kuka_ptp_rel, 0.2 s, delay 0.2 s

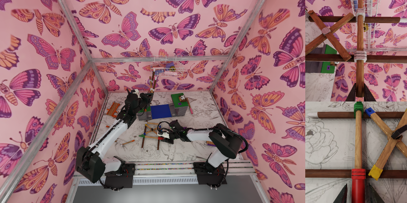R joints 45 95 37 5 -25 -30, 205 0 22, 9 68 -72, 99 -12 0, 31. L joints -27 74 63 4 11 -82, 375 76 355, 78 -62 -11, 2 -15 99, 11. Camera -121 73 886, 64 0 -77, -2 -100 -1

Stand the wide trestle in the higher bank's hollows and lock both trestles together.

R: PTP_REL {A1 0.03, A2 -0.03, A3 -0.02, A4 0.06, A5 0.09, A6 0.05}
R: GRIP(32.6)
L: GRIP(0.0)
